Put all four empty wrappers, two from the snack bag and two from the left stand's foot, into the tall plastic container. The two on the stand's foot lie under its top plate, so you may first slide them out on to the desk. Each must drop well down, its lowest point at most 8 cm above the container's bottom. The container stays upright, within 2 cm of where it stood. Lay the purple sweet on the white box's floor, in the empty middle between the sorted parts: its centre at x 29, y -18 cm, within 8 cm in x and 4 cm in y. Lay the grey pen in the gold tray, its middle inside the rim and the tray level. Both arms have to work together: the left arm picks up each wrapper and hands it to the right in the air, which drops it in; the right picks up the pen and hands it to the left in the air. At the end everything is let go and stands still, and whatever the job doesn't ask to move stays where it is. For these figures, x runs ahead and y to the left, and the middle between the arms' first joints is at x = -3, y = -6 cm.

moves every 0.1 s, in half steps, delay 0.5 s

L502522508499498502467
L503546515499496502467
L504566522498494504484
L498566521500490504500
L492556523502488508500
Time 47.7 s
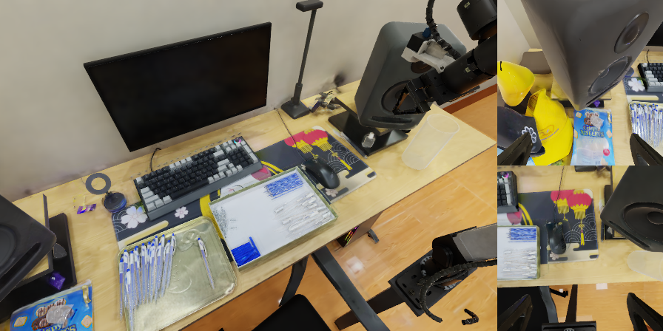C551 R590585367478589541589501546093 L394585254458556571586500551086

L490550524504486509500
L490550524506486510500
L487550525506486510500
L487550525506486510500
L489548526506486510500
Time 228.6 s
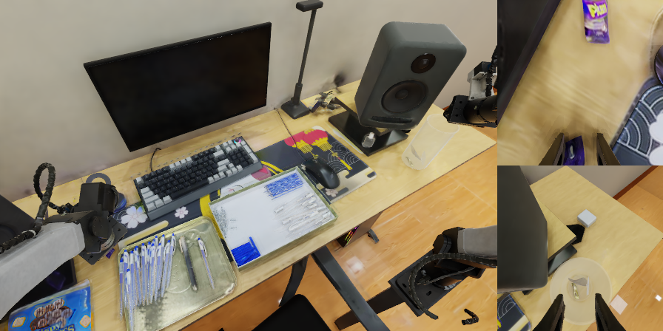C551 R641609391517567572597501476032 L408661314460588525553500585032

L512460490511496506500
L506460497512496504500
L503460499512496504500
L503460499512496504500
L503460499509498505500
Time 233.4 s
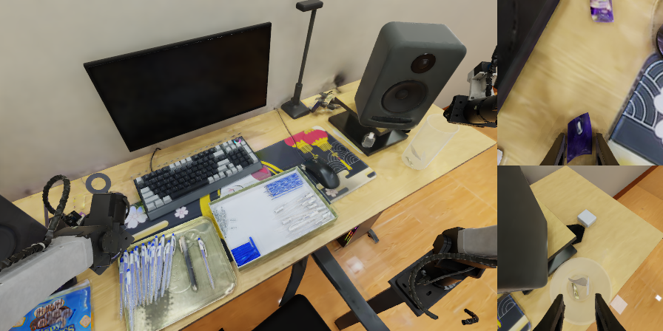C551 R641609391517567572597501476032 L412661310457586527553500585028

L501506494
L500506496
L501506494
L500506496
L500506496
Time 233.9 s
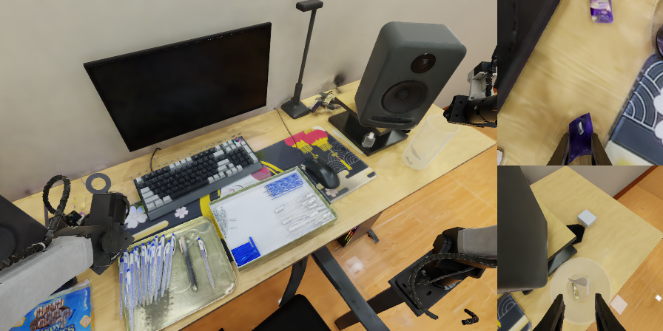C551 R641609391517567572597501476032 L411661310456586527553500585022

L500506496
L500506496
L500506496
L500504496
L500506496
L500504496
L500504496
L500504496
L500504496
L500504496
L500506496
L502506496
L502506496
L502504501503500499500
L499500506
L499502506
L502500510505500498500
L500496516509500500500
L500496518510500498500
L500496516507500499500
L501496512507500499500
L501496512
L501496512
L500498509
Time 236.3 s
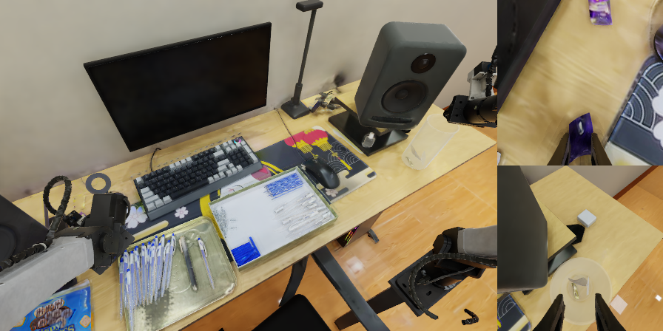C551 R641609391517567572597501476032 L411661311456585528553499585022

L500498509
L501498507
L500498504
hold
hold
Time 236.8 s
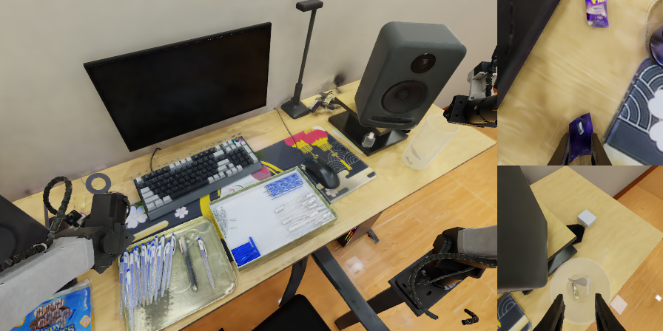C551 R641609391517567572597501476032 L411661311456585529553498585022

hold
hold
L499492502
L499486502503500499500
L499476506504500500500
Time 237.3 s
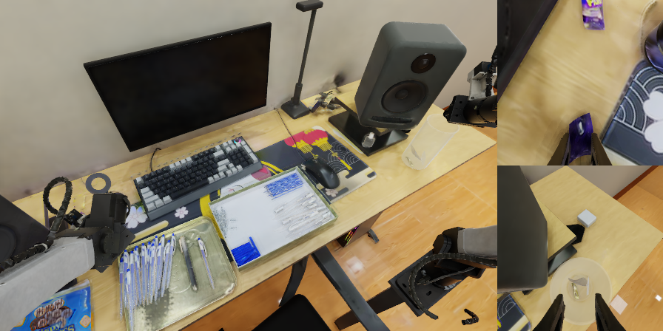C551 R641609391517567572597501476032 L411661312456584531553497585022

L498468508507500499500
L498468508507500499500
L499470506507500499500
L499470506507500499500
L499470506507500499500
L499470506507500499500
L499470506507500499500
L499470506506500501500
L496472507505500503500
L494472508504498505500
L494476508506498506500
L492480507504498505500
L494484508504498505500
L492490507
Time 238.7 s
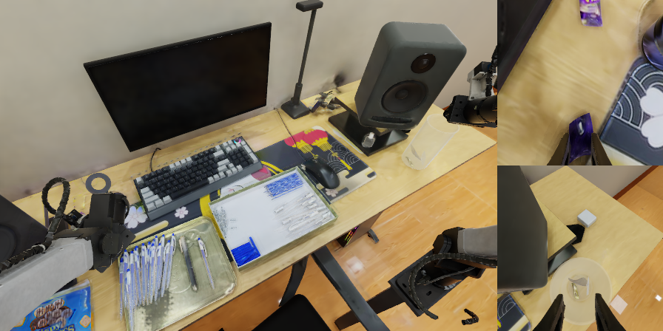C551 R641609391517567572597501476032 L413660312459585532554495584022

L493492505
L494494506
L496494507
L499496506
L500498504
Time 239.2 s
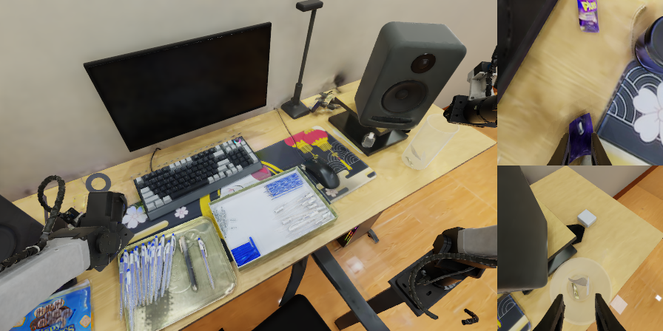C551 R641609391517567572597501476032 L412658312458585533553494584022

hold
hold
R485502481498496504494 L520488504
R472504460496492507494 L541476508
R455504444492488511500 L556464509
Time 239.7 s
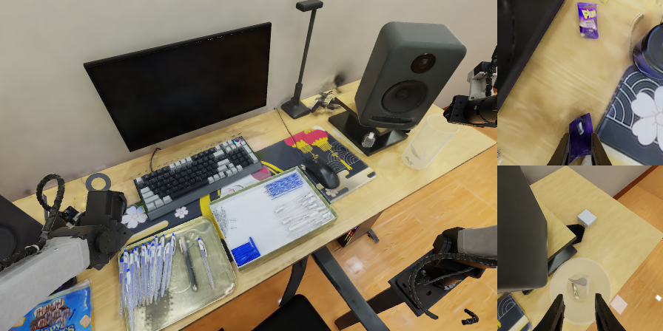C551 R641609391517567572597501476032 L412657313456584533553494585022

R444502439491484513500 L569462507497504501500
R434504445490482515500 L568462500497506501500
R425512449486478518500 L562466494497510501500
R419516452484476521500 L563470493498516504500
R418514454484476521500 L565472494502522505500
R417512456485478524500 L569472498503530506500
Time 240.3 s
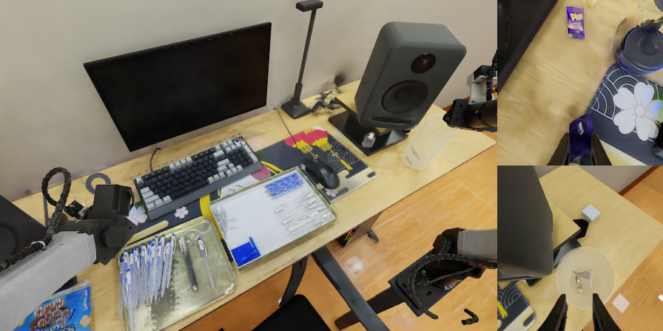C551 R637608385513568572598504479026 L419652317457583536554492584022

R415508455485478524500 L570478496505534507500
R417508456485478524500 L567484497505538507500
R418506454485478524500 L569488498505540507500
R418504454485480524500 L572486502507542508500
R420504455485480524500 L576484506508544506500
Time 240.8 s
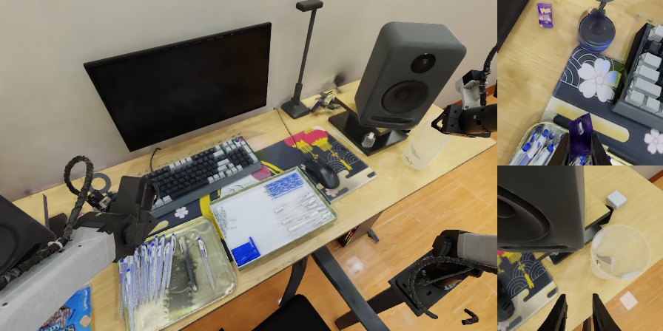C551 R624609379496573569599512493026 L432644318460581543563489577022

R420502455485480524500 L580482507508544506500
R422504456483480523500 L582484507506546506500
R421502453483480523500 L580484507506546506500
R422502454483480523500 L581486505506546506500
R422500454485480524500 L581486505509546505500
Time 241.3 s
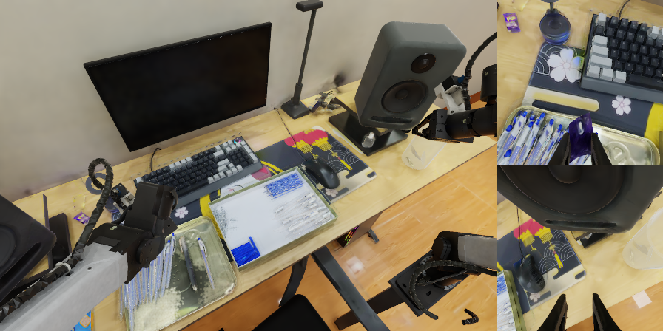C551 R608610373477575562597524506026 L445639319467576556579489561022

R424500455485480524500 L584484504509546505500
R422502454485480524500 L586484505509548505500
R425502453483482523500 L586482505509548505500
R425502453484482521500 L586482505509548505500
R425498458486482522500 L587480503509548505500
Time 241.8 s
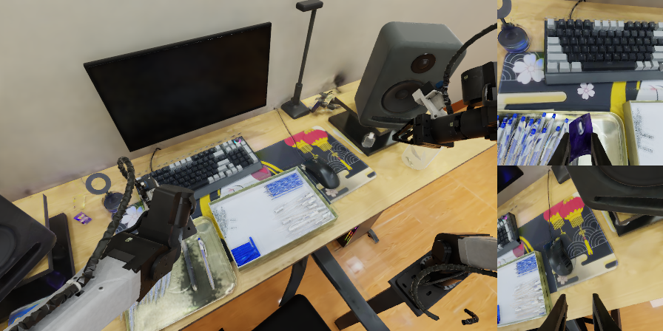C551 R592611367458575551591537519026 L460633321481570568592489537022

R426498461486482522500 L588478504511548506500
R427496463488482523500 L590474505512548504500
R426496465488480523500 L591470508513550505500
R425498467488480523500 L592466510514550503500
R424498469486480522500 L594462514516550504500
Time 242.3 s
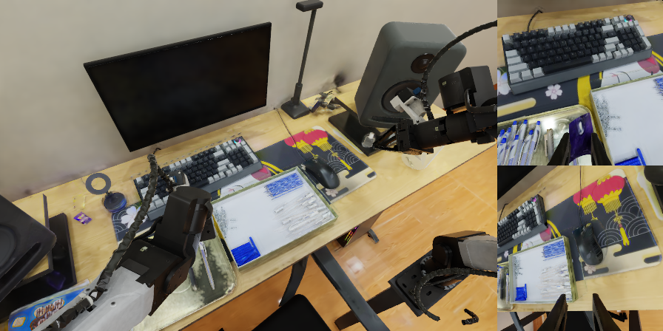C551 R578612360445574539583548527026 L473630322494566575598491515022

R424498469488480523500 L596464515514550503500
R424496469487480525500 L597470513514550503500
R425494467487480525500 L598480511512550504500
R434492471489484521500 L587498508509546505500
R444490477491486518500 L577508505506540506500
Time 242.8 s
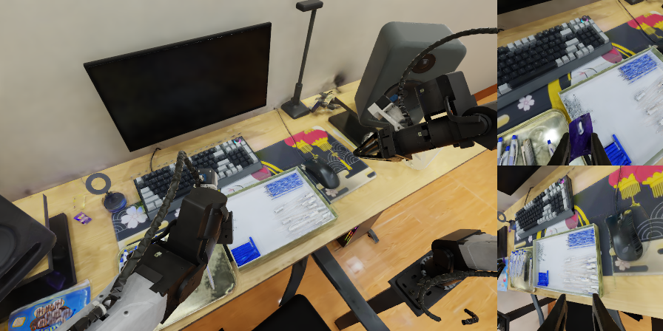C551 R562613353431568524572561535026 L488624323513561578599496487022

R442492476491486518500 L555514502503530504500
R435494472490482519500 L541514504501522503500
R427496468489480521500 L530516503502516501500
R425494467488478523500 L526518502500512500500
R424490469490480524500 L525522500498512499500
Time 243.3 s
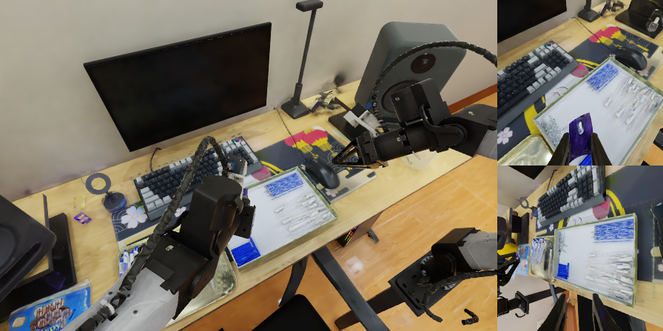C551 R550613348422562512561570538026 L500617325527556578595499467022

R424486469489480526500 L524522502498512499500
R425486467489478526500 L521518500500510500500
R425486467489478526500 L513510500500506500500
R428486469490480524500 L507498499
R438484472490482522500
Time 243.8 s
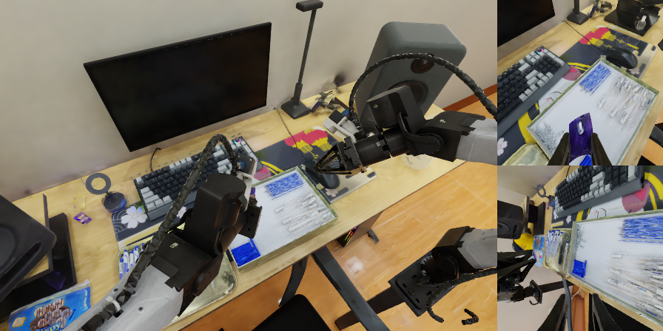C551 R537614342416554498549578539026 L503616325531555577593501462022

R449484477494484520500
R466484484496488516500
R471484487497490514500
R474484486498490512500
R474488486497490510500
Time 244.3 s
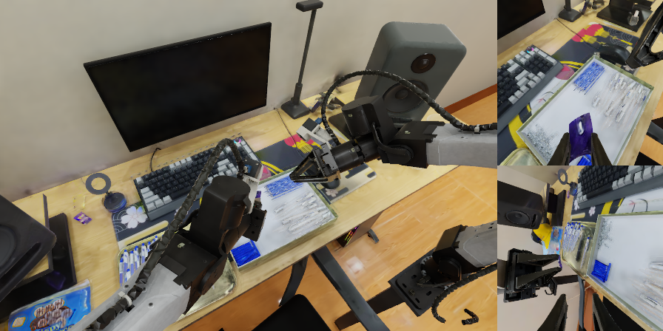C551 R523615336411543483535586539026 L505619325534556576591501458022

R474490484497490510500
R475488487497492510500
R474484489497492510500
R476484490497492510500
R480484491498492508500
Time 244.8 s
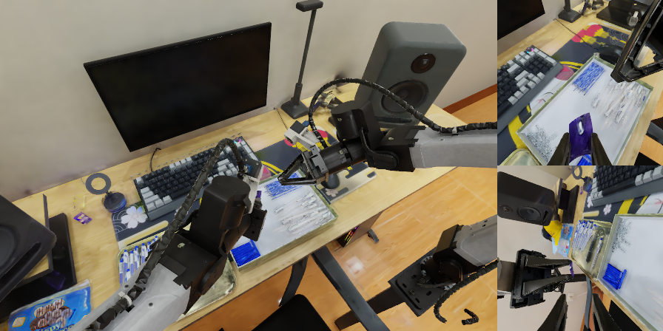C551 R518614334410537478527588538026 L505619325534556576591501458022

R485482494501494507500
R488480496501496507500
R490480497503496506500
R490480497502496505500
R490482497502496505500
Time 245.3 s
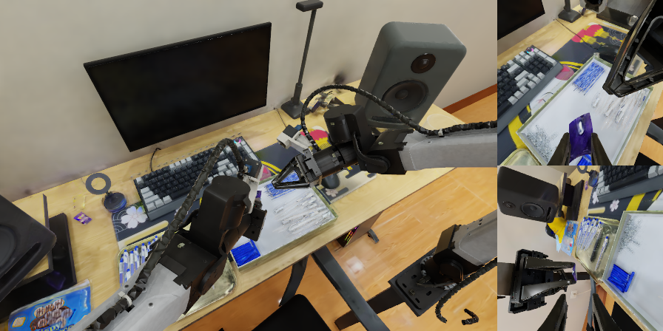C551 R515615332410534474524590536026 L505619325534556576591501458022

R492484498
R496492498
hold
hold
hold
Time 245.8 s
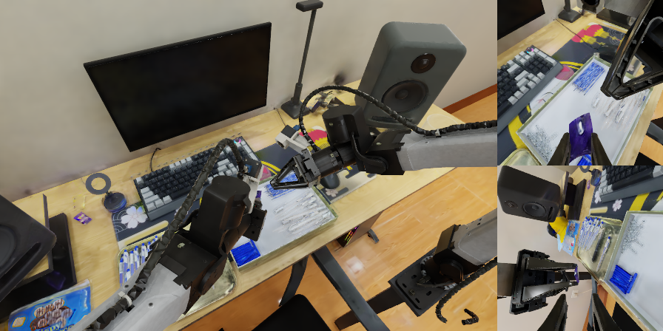C551 R514614332410533473522590537026 L505619325534556576591501458022

R487506495
R476512490
R475512491
R476510498
R477506506504506502500
R477506506504508500500
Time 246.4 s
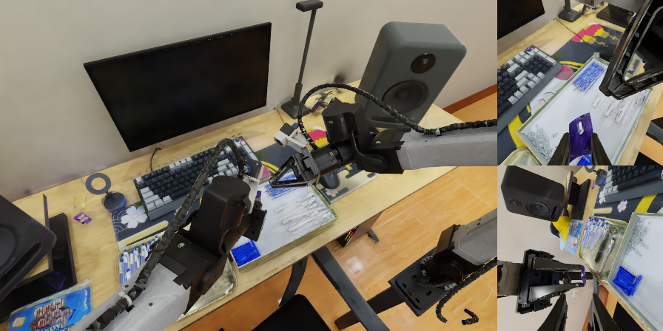C551 R513613332409532472520591537026 L505619325534556575591501458022

R483504507504506500500
R485504508503506499500
R485504508503506499500
R483506507503506499500
R482508504503506499500
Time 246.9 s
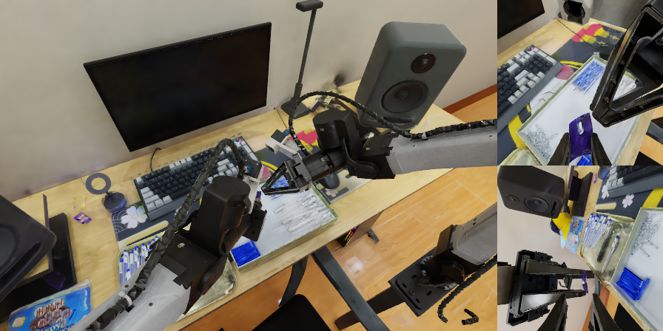C551 R508615328410532469519591537026 L505619325534556575591501458022

R486506506503506499500
R491504509503508499500
R496502512503508499500
R497500510502506501500
R499502511503506499500
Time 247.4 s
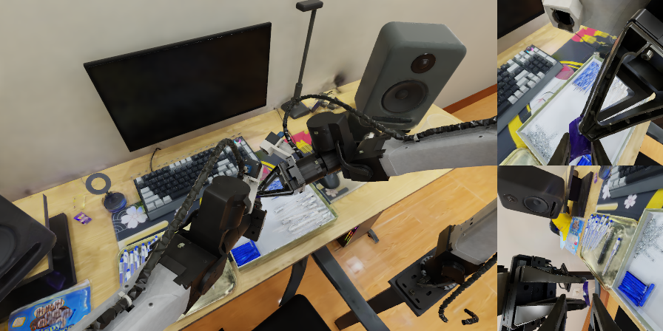C551 R505616327410532469519591537026 L505619325534556575591501458022

R500502509503506499480
R500504509503504499480
R500502504502502501491
R501496498
R501496498
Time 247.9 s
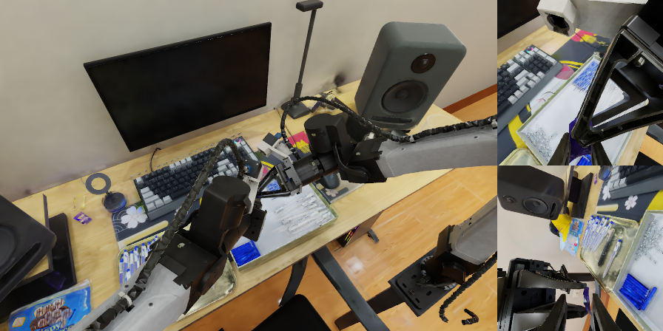C551 R504616327410531470519591537026 L505619325534556575591501458022

hold
R501496498
hold
hold
hold
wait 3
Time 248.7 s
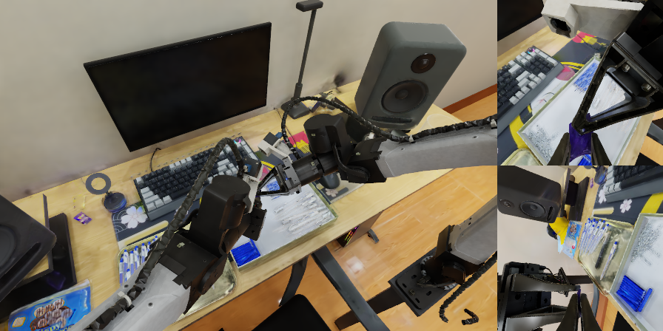C551 R504617329410533473521590537005 L505618325534556576591501459022

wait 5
L500502500500500500514
L500504500500500500514
L500504500500500500508
R501508503498504495500
R503510504498504495500
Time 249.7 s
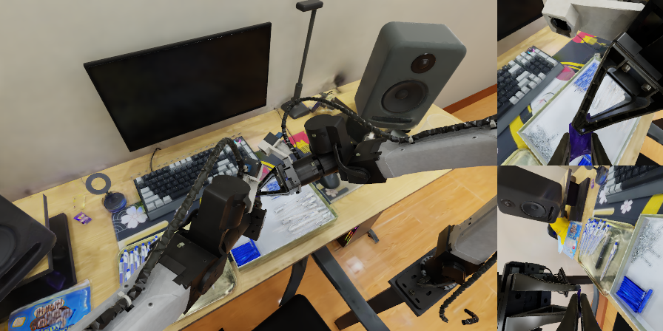C551 R504617328409532472520590538005 L505618325534555576591501459024

R503510504498504495500
R503510504498504495500
R503510504498504495500
R501508503498504495500 L486490484
R502506501 L475478466
